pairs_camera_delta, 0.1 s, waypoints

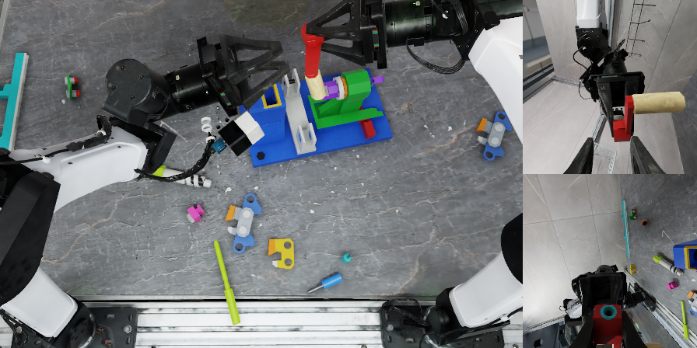R 76 -189 611, -95 4 31, 29 44 85, 21. L 19 -151 595, 95 -27 -17, 27 38 88, 35. Camera 815, 1 -32 -95

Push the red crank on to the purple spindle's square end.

R: position x=-4 y=-4 z=-3 rotation rx=+1.1 ry=-2.2 rz=-1.0 grip=-21 | L: position x=+1 y=-1 z=+16 rotation rx=-2.8 ry=-1.2 rz=+0.3 grip=-1
